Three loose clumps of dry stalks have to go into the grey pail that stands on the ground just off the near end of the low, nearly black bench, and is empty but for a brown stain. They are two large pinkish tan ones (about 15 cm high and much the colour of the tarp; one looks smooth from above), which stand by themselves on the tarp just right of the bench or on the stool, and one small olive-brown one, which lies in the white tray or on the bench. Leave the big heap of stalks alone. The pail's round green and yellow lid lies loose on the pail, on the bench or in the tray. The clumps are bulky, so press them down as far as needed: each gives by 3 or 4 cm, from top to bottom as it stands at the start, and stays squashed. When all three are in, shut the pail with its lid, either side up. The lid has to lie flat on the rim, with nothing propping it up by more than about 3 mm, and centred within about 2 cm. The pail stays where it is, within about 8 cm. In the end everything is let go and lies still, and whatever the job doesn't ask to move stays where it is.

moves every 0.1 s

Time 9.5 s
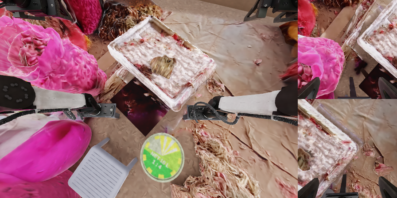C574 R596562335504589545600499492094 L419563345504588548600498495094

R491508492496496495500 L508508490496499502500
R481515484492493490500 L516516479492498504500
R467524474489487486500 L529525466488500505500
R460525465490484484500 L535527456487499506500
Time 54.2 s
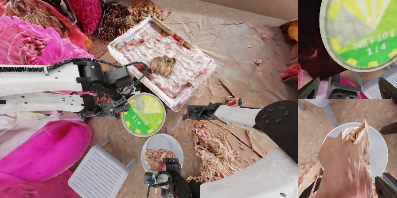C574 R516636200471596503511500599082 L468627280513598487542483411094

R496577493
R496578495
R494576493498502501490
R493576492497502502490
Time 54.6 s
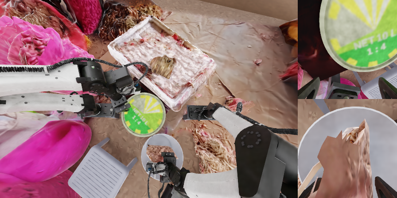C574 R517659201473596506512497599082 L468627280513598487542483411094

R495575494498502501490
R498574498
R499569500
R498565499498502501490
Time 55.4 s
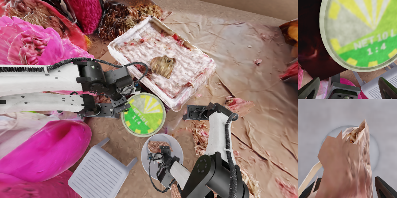C574 R518695202474596507512496599082 L468627280513598487542483411094

R497536498
R500534501
R502526503
R501519503
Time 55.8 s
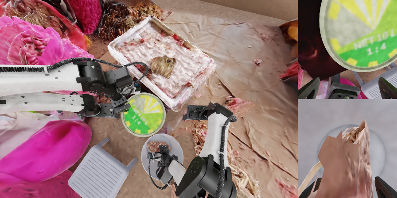C574 R518701201473596506512497599082 L468627280513598487542483411094

R501514502
R501513502
R501513503
R502513503
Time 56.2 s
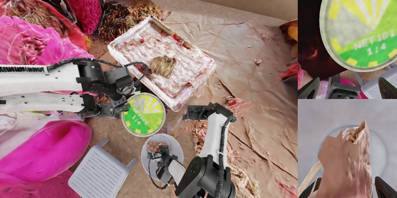C574 R517702201473596506512497599082 L468627280513598487542483411094

R502512504
R502508504
R501503502
hold
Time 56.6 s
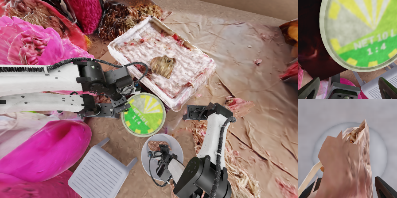C574 R518704202474596507513496599082 L468627280513598487542483411094

R498499499
hold
hold
hold
hold
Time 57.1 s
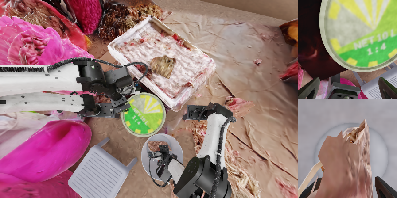C574 R518704202474596507513497599082 L468627280513598487542483411094

R500500500501500499514
R501500500501499499513
R501500500501499499509
R502501503
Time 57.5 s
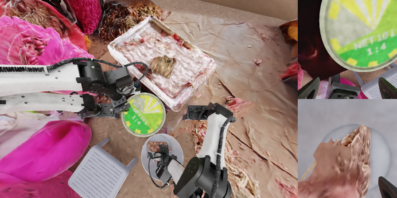C574 R517704201473596506513498599093 L468627280513598487542483411094

R503501504
R503501503
R505485504503500498500 L493493514502495505500
R507469505504500497500 L487487527505490509500
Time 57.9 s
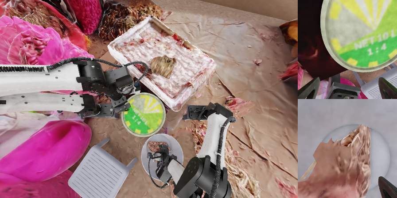C574 R517703201473596506513497599093 L468626282513599488544484412094

R508447508505500496500 L489478540507485510500
R508427508505500496500 L489474544508484510500
R506413505504500497500 L488476540507486510500
R507408507504500497500 L487479535505487509500
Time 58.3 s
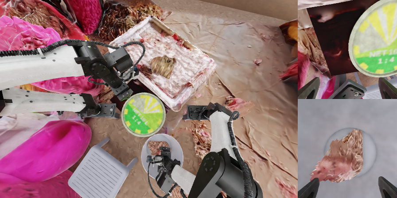C574 R517682200474596507513496599093 L468619296509600499561494421094

R511408511505500496500 L488483527503490508500
R515410515506501494500 L490485523502491506500
R520415531505507490500 L491490513501495505500
R522419543504512486500 L492494505500498504500
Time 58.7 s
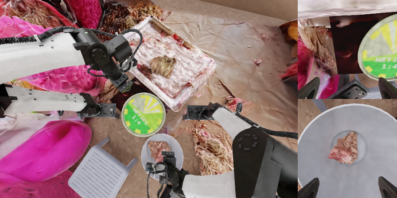C574 R518654202476597508515496599093 L467615304506600503568498427094

R524426557502519483500 L493496500499500504500
R523432570501524481500 L494497499499500503500
R528441578501527479500 L495497500499500503500
R534448581501527478500 L495497500
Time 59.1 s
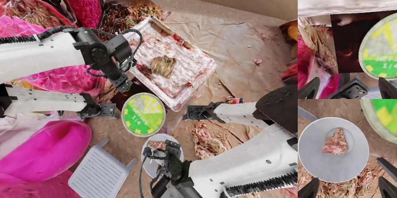C574 R519632220490599509537496593093 L466615304504600503568499427094

R541455583501527477500 L496497500
R546459583501527477500 L497498500
R549463582500528478500 L498499500
R551465580499527479500
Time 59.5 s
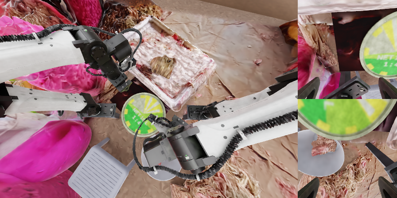C574 R525619246508599507565490575093 L465615304502600502568500427094

R554470579498527480500
R556474576497526481500
R560480572496527482500
R562483568495528483500
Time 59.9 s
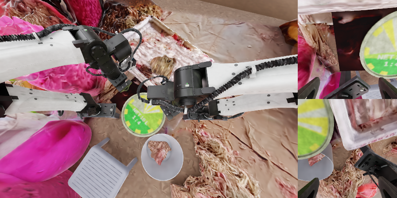C574 R536612273521598499587482546093 L465615304502600502568500427094

R567488559495528485500
R570491553495528486500
R576494544496527487500
R579496539497528487500
